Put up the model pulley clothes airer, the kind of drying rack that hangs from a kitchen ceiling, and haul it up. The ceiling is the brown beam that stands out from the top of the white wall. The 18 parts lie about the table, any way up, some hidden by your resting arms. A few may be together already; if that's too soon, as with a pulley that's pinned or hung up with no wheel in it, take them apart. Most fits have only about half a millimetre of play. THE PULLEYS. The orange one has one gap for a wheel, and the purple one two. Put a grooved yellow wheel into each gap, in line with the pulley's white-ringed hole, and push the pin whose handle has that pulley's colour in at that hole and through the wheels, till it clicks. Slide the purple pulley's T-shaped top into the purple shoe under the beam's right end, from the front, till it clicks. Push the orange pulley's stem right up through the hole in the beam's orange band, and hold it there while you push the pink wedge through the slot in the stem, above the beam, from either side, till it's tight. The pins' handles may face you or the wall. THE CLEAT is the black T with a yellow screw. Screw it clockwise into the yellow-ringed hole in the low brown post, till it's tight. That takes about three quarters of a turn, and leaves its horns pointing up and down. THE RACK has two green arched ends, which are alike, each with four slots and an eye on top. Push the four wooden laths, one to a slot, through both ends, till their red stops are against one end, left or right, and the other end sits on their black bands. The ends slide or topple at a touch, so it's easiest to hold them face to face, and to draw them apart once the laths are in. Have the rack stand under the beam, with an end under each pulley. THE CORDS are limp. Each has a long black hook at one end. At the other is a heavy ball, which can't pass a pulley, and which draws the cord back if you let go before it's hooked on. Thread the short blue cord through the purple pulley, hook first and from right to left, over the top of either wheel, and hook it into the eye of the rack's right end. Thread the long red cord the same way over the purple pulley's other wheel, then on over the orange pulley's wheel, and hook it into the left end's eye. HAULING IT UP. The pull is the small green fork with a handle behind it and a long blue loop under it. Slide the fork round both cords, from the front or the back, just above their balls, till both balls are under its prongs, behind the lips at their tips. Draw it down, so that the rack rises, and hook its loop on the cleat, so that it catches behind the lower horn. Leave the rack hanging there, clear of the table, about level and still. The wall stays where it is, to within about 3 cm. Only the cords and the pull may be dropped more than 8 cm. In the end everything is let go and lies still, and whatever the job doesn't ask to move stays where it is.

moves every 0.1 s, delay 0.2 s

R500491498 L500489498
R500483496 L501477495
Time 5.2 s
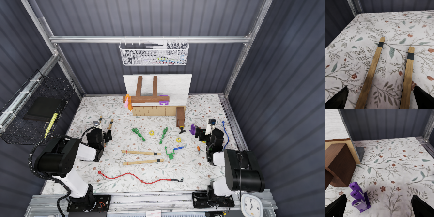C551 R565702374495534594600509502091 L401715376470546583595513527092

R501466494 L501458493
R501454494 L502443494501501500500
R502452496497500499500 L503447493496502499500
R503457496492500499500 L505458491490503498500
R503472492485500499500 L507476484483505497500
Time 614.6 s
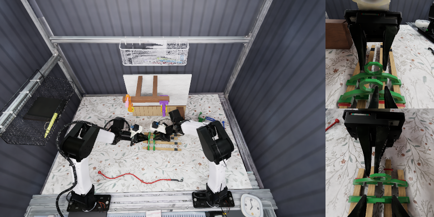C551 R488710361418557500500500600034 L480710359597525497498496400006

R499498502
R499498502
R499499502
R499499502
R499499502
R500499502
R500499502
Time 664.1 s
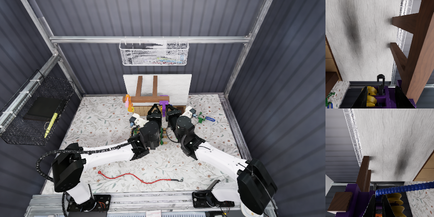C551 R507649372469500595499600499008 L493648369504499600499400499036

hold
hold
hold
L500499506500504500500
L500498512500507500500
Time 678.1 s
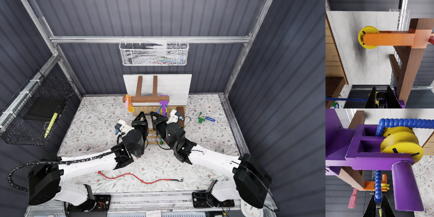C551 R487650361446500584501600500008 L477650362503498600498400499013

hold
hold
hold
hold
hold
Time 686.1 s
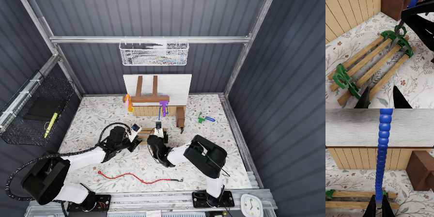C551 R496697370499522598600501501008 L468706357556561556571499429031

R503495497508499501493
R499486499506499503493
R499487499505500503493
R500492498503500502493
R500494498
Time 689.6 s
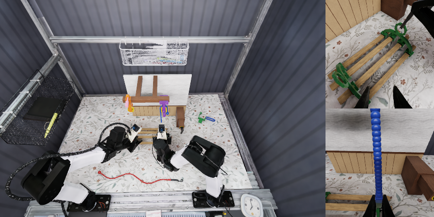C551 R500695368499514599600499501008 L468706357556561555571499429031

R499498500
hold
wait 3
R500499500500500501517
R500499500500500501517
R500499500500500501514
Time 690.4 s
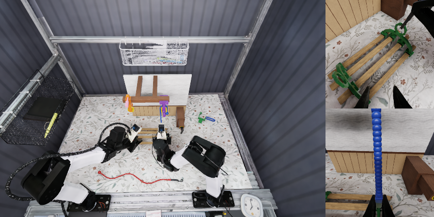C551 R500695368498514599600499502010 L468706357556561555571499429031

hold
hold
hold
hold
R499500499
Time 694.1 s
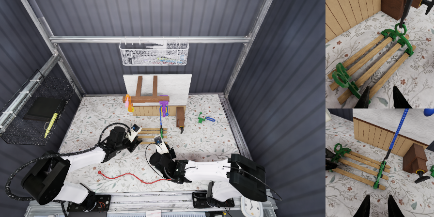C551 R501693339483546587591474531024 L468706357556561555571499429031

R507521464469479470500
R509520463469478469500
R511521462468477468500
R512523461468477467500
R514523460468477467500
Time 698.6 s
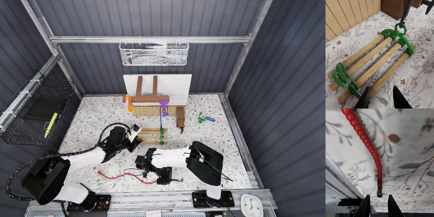C551 R512720303535593496507501600024 L468706357556561555571499429031

R499511502
R499509502
R500508502
R500508502
R500507502
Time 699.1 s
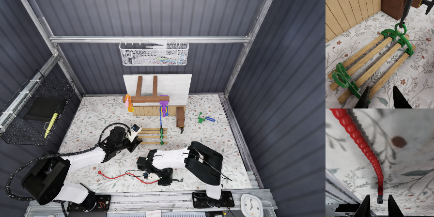C551 R512722303535594497507501600024 L468706357556561555571499429031

R499505502
R498504502
R499503502
R499503501
R500503501
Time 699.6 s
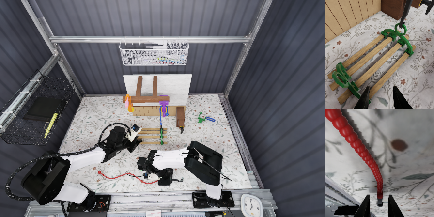C551 R512724303534594497507501600024 L468706357556561555571499429031

R500502501
hold
hold
hold
hold
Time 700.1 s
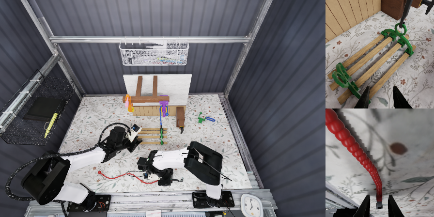C551 R512724303533594498507500600024 L468706357556561555571499429031

hold
R502499500
R503499500500499498500
R502499500
R502499500
R502499500500500498476
R502499500500500498476
R502499500500500499492
R502499500500500499493
R502500500500500499493
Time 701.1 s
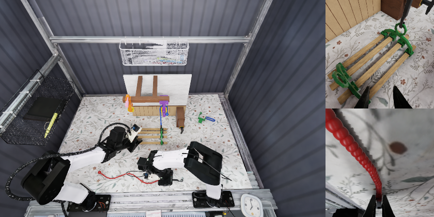C551 R513724303534594498507500600008 L468706357556561555571499429031

R501500500500500499493
R501485500 L504492499499497495505
R501471500 L508485498498494489505
R499454500 L513473497496488479500
R498442500 L516461498497484472500
R499435501500505506493 L519449500498481465500
R503434501499508508493 L519442503498478462500
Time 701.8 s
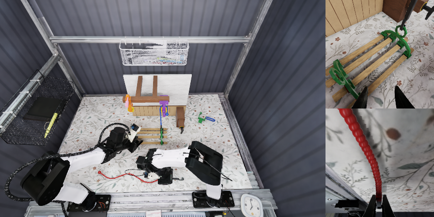C551 R512718304537593498506500600008 L469705356558559556575488435035

R509436503498515514493 L519441504497477460500
R511438505498521519493 L518441503497476459500
R511443507498526525493 L516441503497476458500
R507448507499528530493 L514441503496475458500
R503455508499529532493 L512439504496475457500
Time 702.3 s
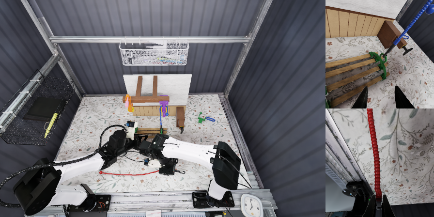C551 R514694309519598496524500597008 L479689354563537568575450457035

R499458508499529534493 L511437505497474457500
R496462509499528534493 L511431506498474456500
R493463511499528536493 L510428507498473455500
R490463513500527537493 L509431509497473455500
R488461516501527538493 L508438510495472457500
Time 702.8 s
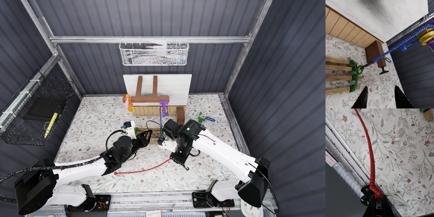C551 R521679313484599497558512581008 L486673352556517581554418481035

R487458517503527539493 L507445512494473458500
R486456519504527539493 L505448511494474459500
R487453520505527539493 L499459520496478466500
R487451521506526540493 L496470527497482472500
R488449523507526540493 L494484529498488483500
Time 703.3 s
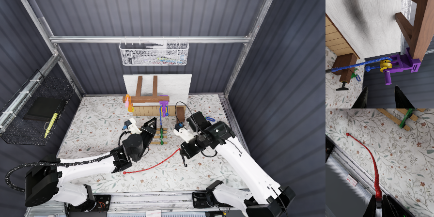C551 R523670318454588510576533556008 L493654355537502593517402496035

R489446524508526540493 L495490528499493489500
R489443525509526540493 L496491517500496493500
R491441526510526540493 L499490508501499495500
R493439526511526540493 L502490501501500496500
R494435527512526539493 L503490500501500497500
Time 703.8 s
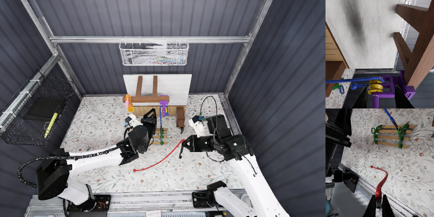C551 R525659325434565538574563522008 L491651365525500597501400500035

R496432527513527539493 L502490500501500497500
R500429528513529539493 L502490500
R504428528514531539493 L502493500
R507426529514532539493 L501496500
R511424528515534539493
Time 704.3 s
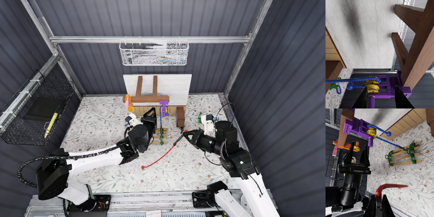C551 R525648331433542562554584501008 L492649365525499597499400499035

R514422527516535540493
R518423525516535540493
R521425523515535540493
R521436518514527533493
R519445511514518525493
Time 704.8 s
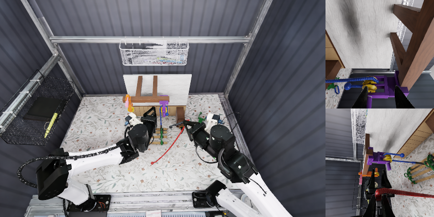C551 R525636339450521584524596490008 L492648365525499597498400499035

R517449504514511520493
R512452499514506517493
R509454497514503515493
R507455496514502514493
R505458495513501512493
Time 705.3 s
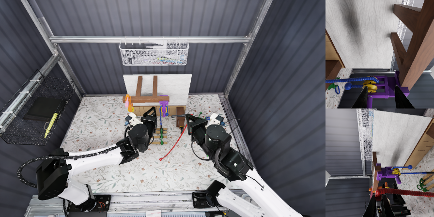C551 R528632344465514593510599488008 L492648365525499597498400499035

R503464497511500510493
R502471498509500508493
R501477498507499506493
R499485498505499504493
R498494500502499502493
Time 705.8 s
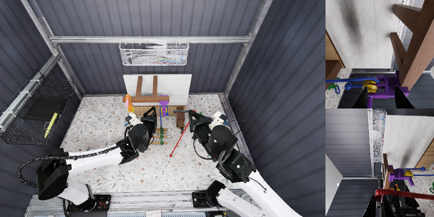C551 R529623342466502594501600498008 L492648365525499597498400499035

R498499500
R498501500
R498502500
R499503501
R499503501
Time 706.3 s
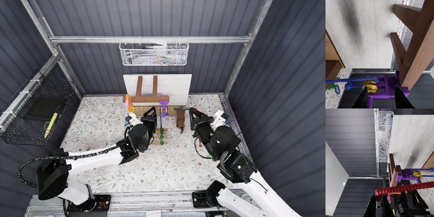C551 R530621342466499594498600501008 L492648365525499597498400499035

R499503500
R499503500
R500503501
R500503501
R499503500
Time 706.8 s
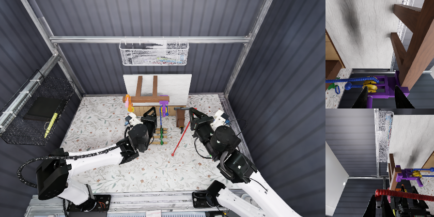C551 R530621342466499594498600501008 L492648365525499597498400499035

R499503500
R499502500
R500502500
R499502500
R503514502
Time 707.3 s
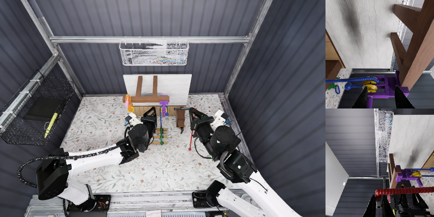C551 R530621342466499594498600501008 L492648365525499597498400499035

R506525503
R506537505
R504540507
R497539512
R493533514503497501493
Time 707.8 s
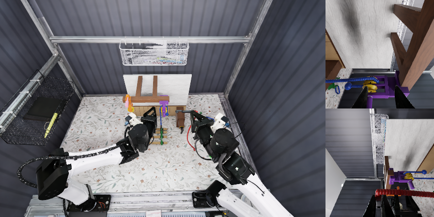C551 R532631344468502595500600498008 L492648365525499597498400499035

R488524518505497503493
R486521522505497503493
R486516527505498503493
R489511527505498503493
R493502519506499503493
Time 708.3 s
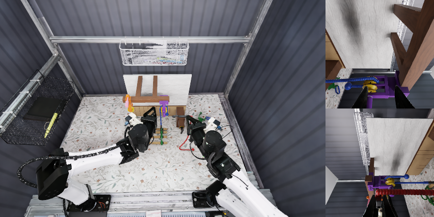C551 R529645352467505594501600495008 L492648365525499597498400499035

R496496516507499503493
R498492514507498503493
R500493516506499502493
R499495514504499501493
R498492508504498501493
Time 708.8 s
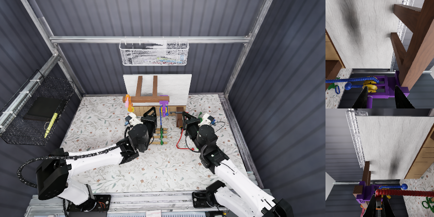C551 R527651362467504594501600496008 L492648365525499597498400499035

R498489507505498502493
R499486507506499502493
R499485508506499502493
R499484508505499502493
R499483508506499502493
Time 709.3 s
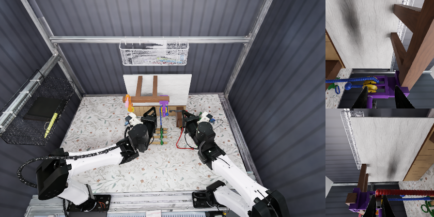C551 R527653366466505594501600495008 L492648365525499597498400499035

R499483506506499502493
R499485503505499501493
R500485501505499501493
R500485500505500501493
R501487500505500501493
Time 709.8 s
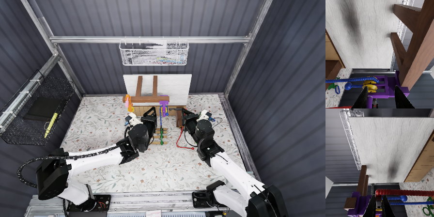C551 R526652368466504594500600495008 L492648365525499597498400499035

R501487500504500501493
R501488500504500501493
R500491500503500500493
R500495499
hold
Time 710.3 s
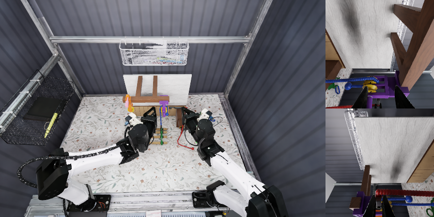C551 R527649368466501594499600499008 L492648365525499597498400499035

hold
hold
R498500498500504500493
R496500497500509500493
R495500497500509500493
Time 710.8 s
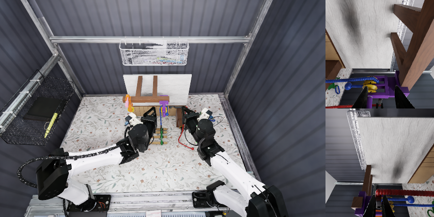C551 R527649368466500594500600499008 L492648365525499597498400499035

R498500500500507500493
R503501503500507500493
R501502503500505500493
R500504503499503500493
R500504502
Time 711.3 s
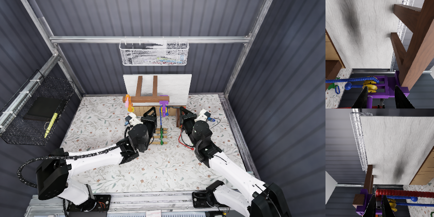C551 R524648367471499596500600501008 L492648365525499597498400499035

R498504502
R496504502
R494504502
R493505502
R493505502
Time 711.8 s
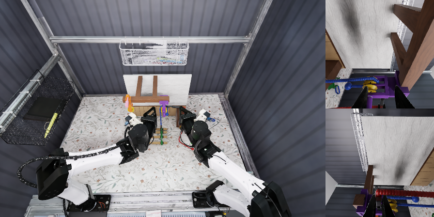C551 R523648367471499596499600501008 L492648365525499597498400499035

R492505502
R492504502
R491503502
R492502501
R492503502
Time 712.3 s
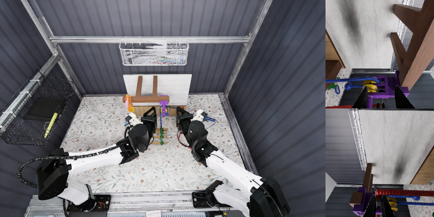C551 R519648367471499596500600501008 L492648365525499597498400499035

R492502502
R492502502
R492502502
R492503501
R492502501
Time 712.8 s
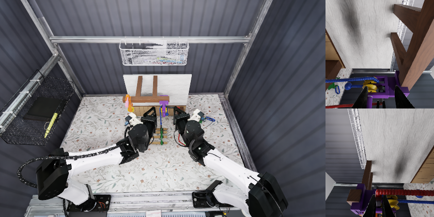C551 R516648367471499596500600501008 L492648365525499597498400499035

R492503501
R492502502
R492502502
R492502501
R492503501
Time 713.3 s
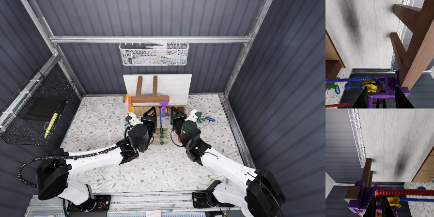C551 R513648367471499596500600501008 L492648365525499597498400499035

R491503501
R491503501
R491503501
R491505501
R494505501
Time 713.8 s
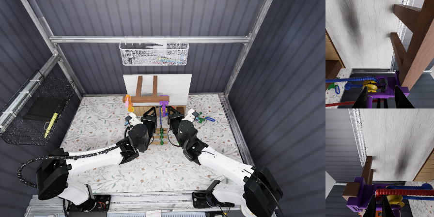C551 R509648367471499596500600501008 L492648365525499597498400499035

R496505501
R498505501
R499505501
R499505501
R498505501
R499505501
R499504500
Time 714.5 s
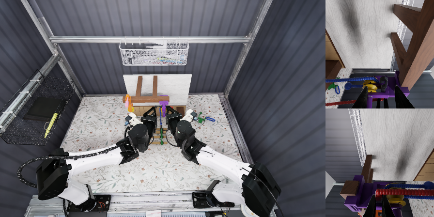C551 R508648368472499596500600501008 L492648365525499597498400499035

R500503500
R500502500
R500502500
R500502500
R500502500
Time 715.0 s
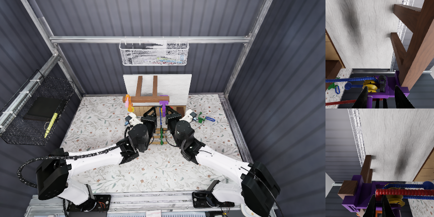C551 R508648368473499596500600501008 L492648365525499597498400499035

R500502500
R500502500
R500502500
R500502500
R500502500
R500502500
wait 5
L502500506501502500500
L504499511501503500500
L505499511501504500500
L506499512501503500500
L507499509501503500500
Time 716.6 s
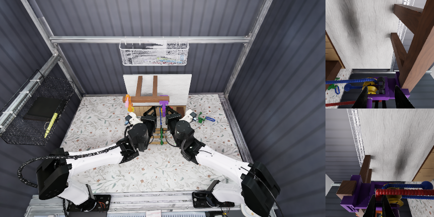C551 R508649368473500596500600500008 L492648367525499597498400499035

L507500510
L505500507
L504500508
L505499508
L504499508
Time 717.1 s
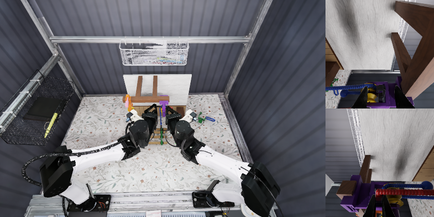C551 R508649368473500596500600500008 L493648370526499596498400499035

L504500507
L504501506
L504501505
L503501503
L502501502
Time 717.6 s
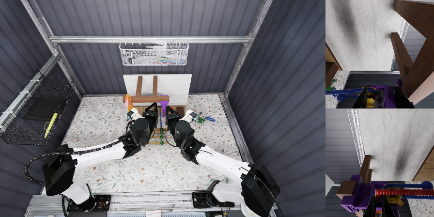C551 R508649368473500596500600500008 L493648372527499596498400499035

L502501502
L502501502501501501464
L502501502501501501464
L502500502501501500487
L501500501501500500488
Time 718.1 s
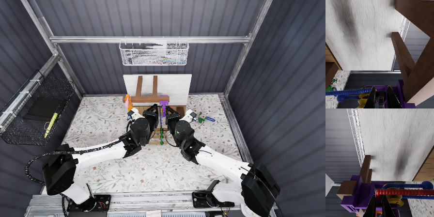C551 R508649368473500596500600500008 L494648372527499596498400499013

L500500501501500500488
L500500501500500500488
hold
hold
hold
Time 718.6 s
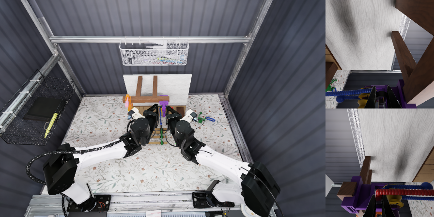C551 R508649368473500596500600500008 L494648372528498596498400498013

hold
R499501499500500500519
R499500499500500500519
R499500499500500500515
hold
L500498498
L500499498
hold
R500501499
R502501495
R503501492
R505501485
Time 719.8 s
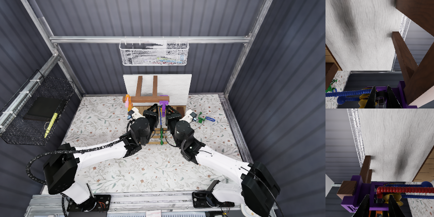C551 R508649368473500596500600500025 L494648373528498596499400499013

R508503480
R512504478
R514504479
R512505487498503499500 L498499500
R509507495498503498500 L496498500
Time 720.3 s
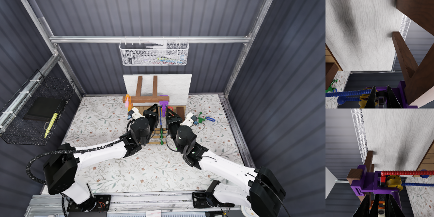C551 R508647361470498595499600502025 L494649373528498596499400499013

R507509500498503498500 L493498500
R505510501498503498500 L491498499
R505509487498502498507 L486498499
R505508473498502498507 L482500498
R497507465498506499500 L480503498
